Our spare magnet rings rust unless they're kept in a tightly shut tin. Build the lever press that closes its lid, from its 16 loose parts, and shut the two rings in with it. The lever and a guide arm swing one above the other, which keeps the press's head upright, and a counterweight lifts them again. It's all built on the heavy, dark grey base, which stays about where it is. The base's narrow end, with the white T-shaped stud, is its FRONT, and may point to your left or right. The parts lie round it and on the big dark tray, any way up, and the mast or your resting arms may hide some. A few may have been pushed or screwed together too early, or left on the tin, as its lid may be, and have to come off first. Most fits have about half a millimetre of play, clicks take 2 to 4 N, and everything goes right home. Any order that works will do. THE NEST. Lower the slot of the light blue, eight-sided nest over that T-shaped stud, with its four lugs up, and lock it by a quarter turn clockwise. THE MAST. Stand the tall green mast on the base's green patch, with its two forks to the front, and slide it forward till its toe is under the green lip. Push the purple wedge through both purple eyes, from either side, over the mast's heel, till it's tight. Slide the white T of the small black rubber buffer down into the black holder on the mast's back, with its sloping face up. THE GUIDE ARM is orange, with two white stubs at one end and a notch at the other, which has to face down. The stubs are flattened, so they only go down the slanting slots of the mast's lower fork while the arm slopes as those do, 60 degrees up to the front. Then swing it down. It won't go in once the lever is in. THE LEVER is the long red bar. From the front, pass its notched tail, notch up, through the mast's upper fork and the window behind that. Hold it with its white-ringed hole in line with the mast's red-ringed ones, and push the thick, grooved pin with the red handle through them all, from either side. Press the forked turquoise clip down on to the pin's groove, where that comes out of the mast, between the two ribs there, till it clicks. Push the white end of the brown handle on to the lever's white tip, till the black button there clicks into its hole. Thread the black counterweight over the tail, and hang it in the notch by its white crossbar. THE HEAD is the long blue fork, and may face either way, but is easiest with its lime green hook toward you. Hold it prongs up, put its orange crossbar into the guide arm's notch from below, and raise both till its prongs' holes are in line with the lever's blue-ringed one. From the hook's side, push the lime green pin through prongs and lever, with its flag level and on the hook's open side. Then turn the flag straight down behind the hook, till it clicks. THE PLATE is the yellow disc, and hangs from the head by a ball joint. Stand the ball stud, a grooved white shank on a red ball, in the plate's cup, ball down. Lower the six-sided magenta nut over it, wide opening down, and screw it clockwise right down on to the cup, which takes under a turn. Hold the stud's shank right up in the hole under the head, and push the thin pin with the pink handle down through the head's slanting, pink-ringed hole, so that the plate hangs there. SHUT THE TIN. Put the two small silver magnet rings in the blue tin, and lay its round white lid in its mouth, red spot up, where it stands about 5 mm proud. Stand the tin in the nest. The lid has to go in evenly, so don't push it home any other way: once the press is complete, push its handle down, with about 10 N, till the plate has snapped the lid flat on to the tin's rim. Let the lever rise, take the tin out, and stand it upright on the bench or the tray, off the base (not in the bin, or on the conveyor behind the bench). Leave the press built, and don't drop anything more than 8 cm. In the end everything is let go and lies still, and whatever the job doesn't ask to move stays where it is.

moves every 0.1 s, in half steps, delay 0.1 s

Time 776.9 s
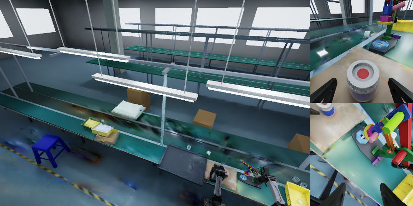C532 R766877462512589544589471535060 L716921510597513522522502402089

L516522505
L516522505494496501500
L515522506
L510520507
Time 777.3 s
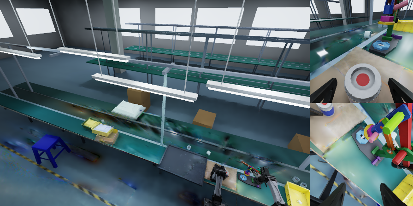C532 R766877462512589544589471535060 L719921510597513522522502402089

L509522504494498501500
L510526503493498500500
L509528502492498501500
L504528501492498501500
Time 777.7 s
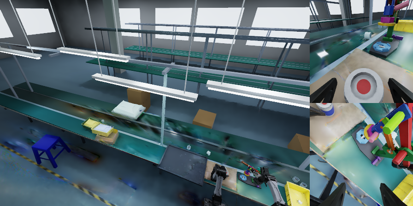C532 R766877461512589543589471535060 L721921511597513522521503402089

L500526500493496500500
L497524500493496500500
L497524500493498500500
L498522499494498501500
